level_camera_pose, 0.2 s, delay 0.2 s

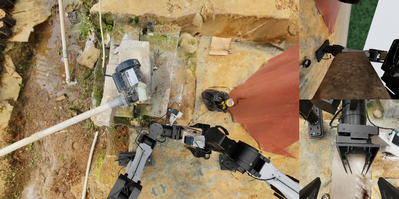R 181 698 -122, -54 84 4, 14 4 99, 94. L 178 743 -116, 99 5 -16, 7 -99 14, 54. Camera 945, -2 100 8, 100 2 0
R545674220446584504514504599094 L545686221599505484507401514054

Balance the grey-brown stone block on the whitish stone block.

R553669219453588502515506599094 L544682221598502483503400506013
